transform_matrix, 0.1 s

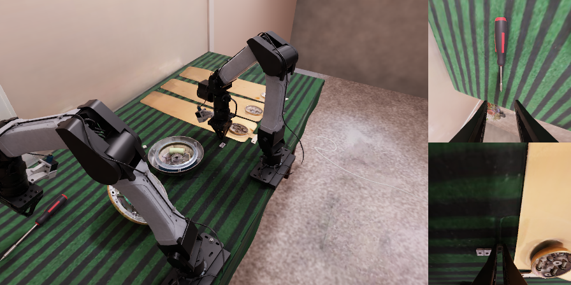R 230 -267 18, -4 1 -100, 1 -100 -1, 10. L 418 386 123, 27 10 -96, -94 -18 -29, 46. Camera -240 488 700, 43 -65 -63, -83 -56 0
right matrix: 0.999 0.006 -0.040 0.230 0.006 -1.000 0.005 -0.267 -0.040 -0.006 -0.999 0.018; gripper: 0.010
left matrix: 0.197 -0.942 0.272 0.418 -0.979 -0.176 0.099 0.386 -0.045 -0.285 -0.957 0.123; gripper: 0.046

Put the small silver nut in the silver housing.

right matrix: 0.998 -0.053 -0.040 0.231 -0.053 -0.999 0.008 -0.254 -0.040 -0.006 -0.999 0.080; gripper: 0.003
left matrix: 0.198 -0.942 0.272 0.418 -0.979 -0.177 0.099 0.386 -0.045 -0.286 -0.957 0.123; gripper: 0.045
